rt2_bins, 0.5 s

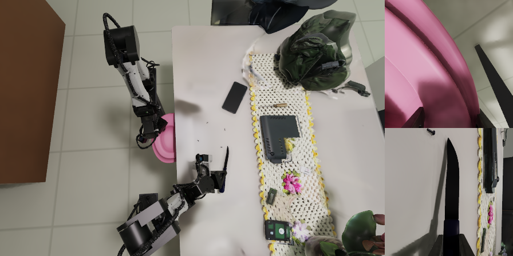R 333 -137 29, 77 36 -53, 57 -3 82, 17. L 43 110 -47, 11 -6 -99, -80 59 -12, 51. Camera 197 -149 897, 2 25 -97, 100 -6 0

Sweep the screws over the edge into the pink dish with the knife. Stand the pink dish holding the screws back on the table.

0 118 126 129 128 128 120 255 128 128 128 128 128 128 220
